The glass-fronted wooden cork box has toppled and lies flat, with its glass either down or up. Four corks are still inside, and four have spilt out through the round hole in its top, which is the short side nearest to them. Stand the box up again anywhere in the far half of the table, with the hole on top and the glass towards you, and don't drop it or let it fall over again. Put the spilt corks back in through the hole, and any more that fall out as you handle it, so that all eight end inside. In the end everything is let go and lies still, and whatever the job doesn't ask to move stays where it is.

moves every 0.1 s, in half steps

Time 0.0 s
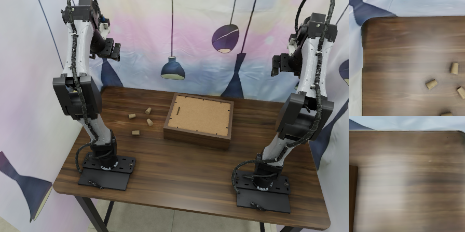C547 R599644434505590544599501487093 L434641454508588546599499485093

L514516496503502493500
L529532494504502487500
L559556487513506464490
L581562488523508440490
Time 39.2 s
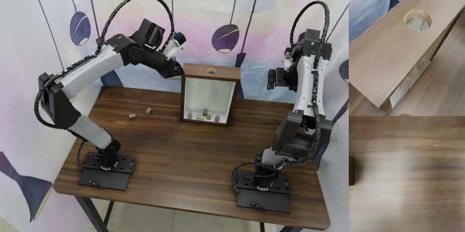C547 R595651424505589544599501488091 L508641435571563532547491412019

L614436544537520476490
L584440532525512478490
L549426519521506477490
L530420510521504477490
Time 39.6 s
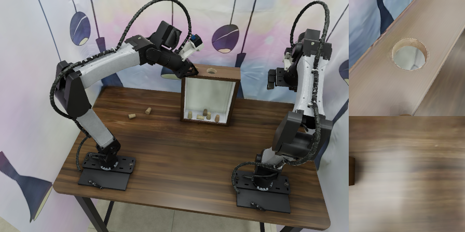C547 R595651424505589544599501488091 L519644440573562530542495409019

L519420505519504477490
L517424504517504477490
L516426502515504480490
L516426502515504480490
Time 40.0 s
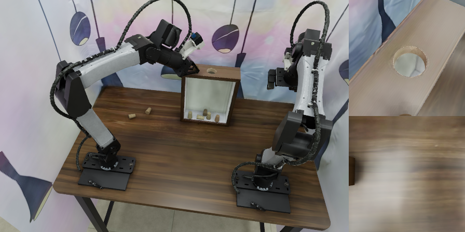C547 R595651424505589544599501488091 L520641440574559532542497409019

L514436500513504482490
L508458499510502486490
L503478495505502491490
L499486494
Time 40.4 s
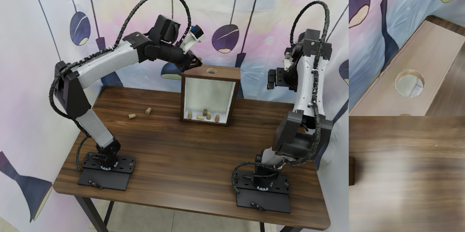C547 R595651424505589544599501488091 L522635441578552534541499409019

L497494494
L497502496
L500508498
L500508498
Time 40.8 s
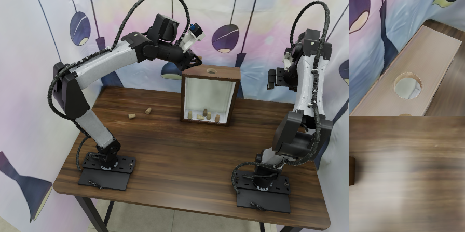C547 R595651424505589544599501488091 L522633440579551534540499408019

L498510500
L498508500
L498508500
L498508500
L498508500
L498506500
L498504500
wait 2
L513504506
L528504512
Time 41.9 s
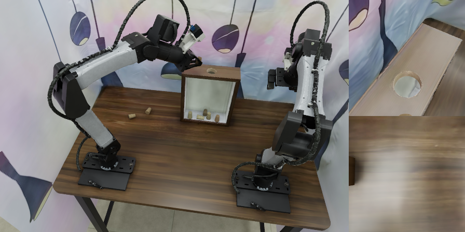C547 R595651424505589544599501488091 L522634440579551534540499408019

L552514523
L576520535
L577522539
L568522538503496495490
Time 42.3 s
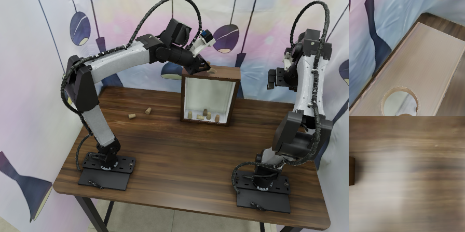C547 R595651424505589544599501488091 L531641443578555530538497407019

L545516530505494493490
L528514522507494493490
L517514518505494493490
L510520515504496497490
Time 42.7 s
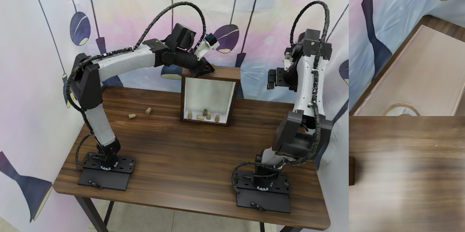C547 R595651424505589544599501488091 L535645445579554531538498408019

L510508513504496497490
L508502511503496495490
L508502511
L505502509
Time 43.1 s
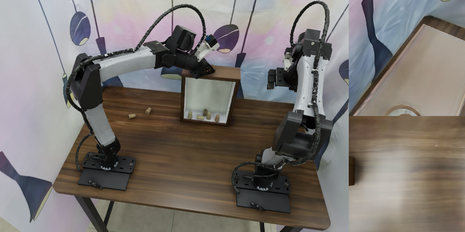C547 R595651424505589544599501488091 L535646445579552532538498408019

L505498509
L503500510
L503500508
L503502506
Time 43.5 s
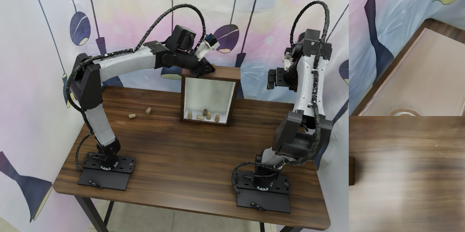C547 R595651424505589544599501488091 L535645446579551533539498408019

L503504504
L502506502
L502506502
L502506500
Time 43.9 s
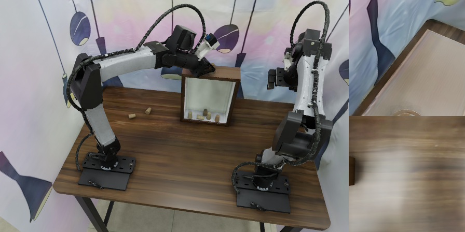C547 R595651424505589544599501488091 L535645446579551534540498408019

L502504500
hold
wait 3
L500500498500500502517
L500500500500500502517
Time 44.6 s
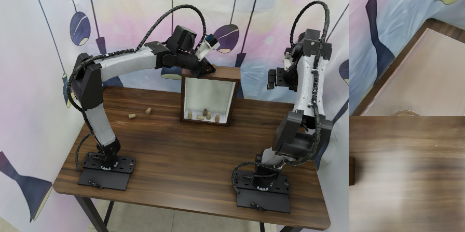C547 R595651424505589544599501488091 L536646446579552533540498408027

L500500500500500502515
hold
hold
hold
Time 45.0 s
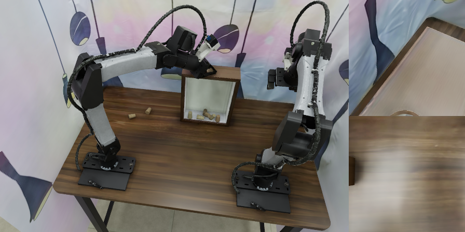C547 R595651424505589544599501488091 L536646446579552533540498408034

L489476496
L481454493
L448436490500500502500
L415426486501498504500
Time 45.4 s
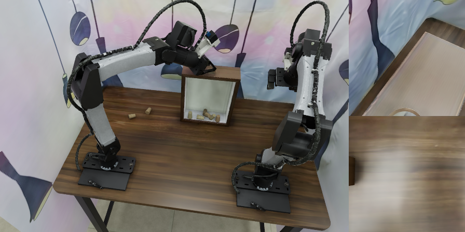C547 R595651424505589544599501488092 L533641446578553533540498409034

L370440485498494516500
L340452483498494525500
L327486481495494537506
L327524477491496548506
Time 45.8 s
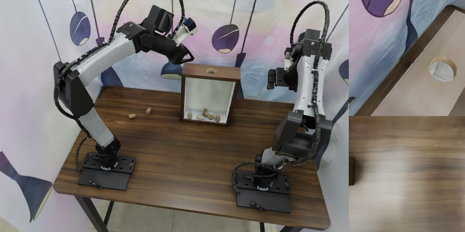C547 R595651424505589544599501488092 L510633448568561540548504413038

L332562474485498559505
L339582476483500563500
L345596477482502567500
L347602478482504569500
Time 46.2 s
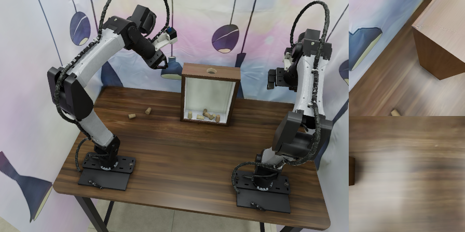C547 R595651424505589544599501488092 L486643448545581538551512415042

L355616479479508574500
L362628480473510577500
L376638484463512578500
L383648491455514579500
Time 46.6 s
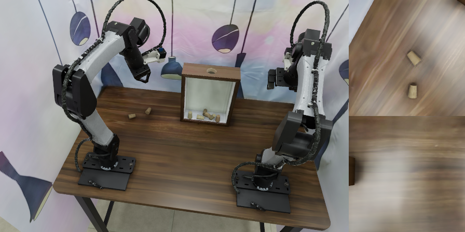C547 R595651424505589544599501488092 L467662448513596525544517412042

L396654491443514579500
L403652488437512576500
L423634485444508561500
L437620483452504546500
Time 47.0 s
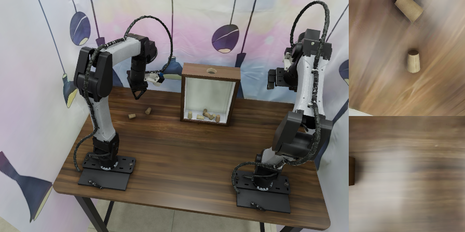C547 R595651424505589544599501488092 L456686450480598496536504407042

L457584482472502526500
L472562486486502514500
L482534485493502507500
L485518484495502505500
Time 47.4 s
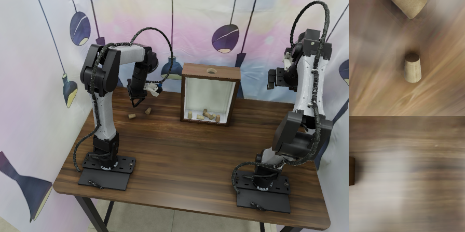C547 R595651424505589544599501488092 L453695450473596491535501406042

L487508484492500503500
L485506480490500503500
L485506478490500503500
L484506476488500504500
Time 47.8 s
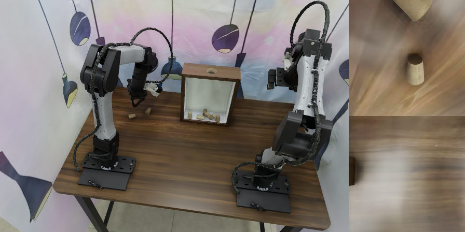C547 R595651424505589544599501488092 L452696450473596491535501406042

L487504480490500503500
L491500483492500503500
L494498487494500503500
L497498490
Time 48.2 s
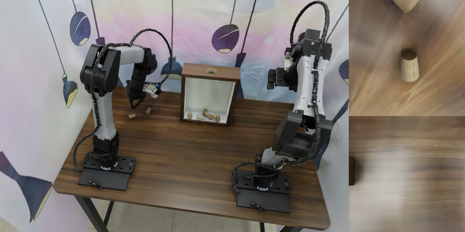C547 R595651424505589544599501488092 L451696448472595488535499406042

L497498494
hold
hold
hold
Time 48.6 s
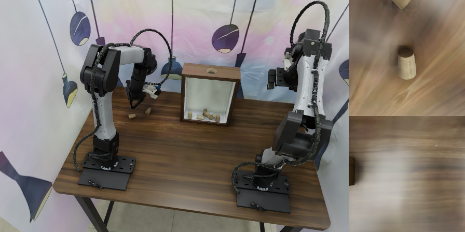C547 R595651424505589544599501488092 L451696447471595487535498406042

hold
L498520498501498496500
L493538497505496491500
L494564501508494485500
L500574512515492476500
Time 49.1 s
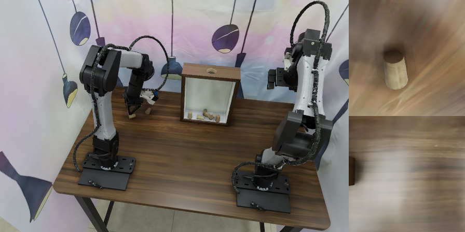C547 R595651424505589544599501488092 L447704443471594483537495407042

L511570523519496477500
L519562530519498481500
L525546535518502485500
L523538533514500488500
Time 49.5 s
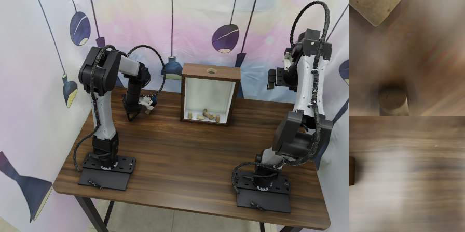C547 R595651424505589544599501488092 L447713444476596487539497408042

L520526525511500490500
L517518518507500491500
L514510514505500491500
L514508512503500493500
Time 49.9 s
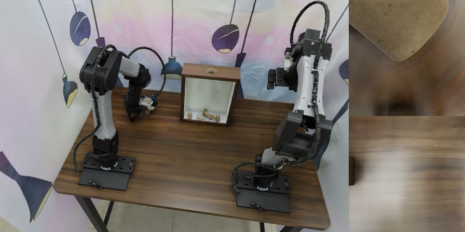C547 R595651424505589544599501488092 L448715446478597489538499408042

L514506510503500493500
L511506508503500493500
L511506508503500493460
L511504508503500495460
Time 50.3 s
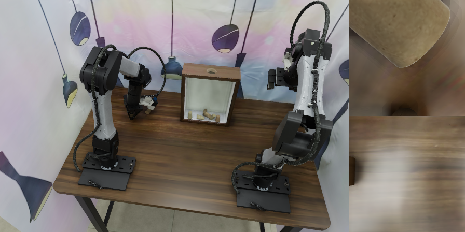C547 R595651424505589544599501488092 L448715446478597490538499408019

L509504507501500496480
L509504507501500496482
L507504507501500496482
L509504507501500496482
L509504507
L509504507
L509504507
L509504507
L509504507
L509504507
L509504507
L509504507
L511478504503500493490
L515450504505500491490
L536402495514500474490
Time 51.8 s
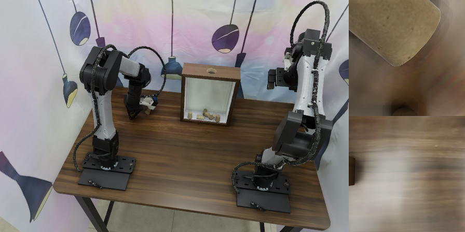C547 R595651424505589544599501488092 L449713446481598489539498408019

L553354486526498460490
L571324473532498443490
L581320462531498435490
L592330452524498434490
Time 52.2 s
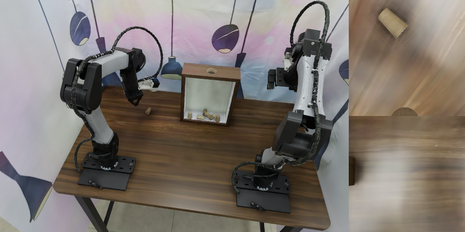C547 R595651424505589544599501488092 L458688444507599509539505408019

L597338447521498434490
L600336453521496434490
L601332459523494436490
L607328470527494435490
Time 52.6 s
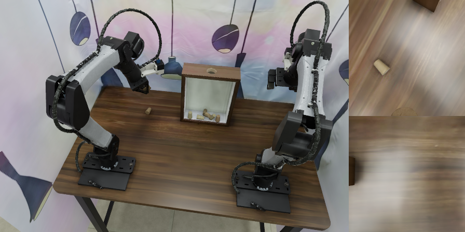C547 R595651424505589544599501488092 L473664437537591521539506408019

L610326478529492435490
L622326488528492429490
L634320500531492423490
L648344514529494421490
